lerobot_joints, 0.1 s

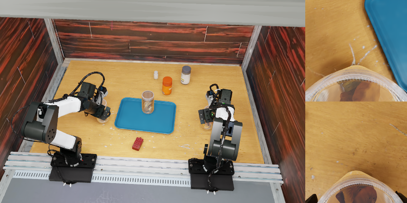R joints -12 58 26 -25 -15 -23, 252 -317 85, 57 14 -81, 26 -96 2, 91. L joints -13 64 27 -18 7 10, 261 227 74, 52 -24 -82, -43 -90 0, 91. Camera -606 -72 1093, 68 3 -73, 5 -100 1
{"right_j1.pos": -12.4, "right_j2.pos": 57.5, "right_j3.pos": 26.1, "right_j4.pos": -25.1, "right_j5.pos": -15.1, "right_j6.pos": -23.0, "right_grip.pos": 99, "left_j1.pos": -13.4, "left_j2.pos": 63.9, "left_j3.pos": 26.9, "left_j4.pos": -18.5, "left_j5.pos": 6.8, "left_j6.pos": 10.0, "left_grip.pos": 99}

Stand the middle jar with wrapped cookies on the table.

{"right_j1.pos": -12.3, "right_j2.pos": 58.3, "right_j3.pos": 24.8, "right_j4.pos": -24.9, "right_j5.pos": -15.5, "right_j6.pos": -23.2, "right_grip.pos": 100, "left_j1.pos": -13.4, "left_j2.pos": 63.9, "left_j3.pos": 26.9, "left_j4.pos": -18.5, "left_j5.pos": 6.8, "left_j6.pos": 10.0, "left_grip.pos": 100}
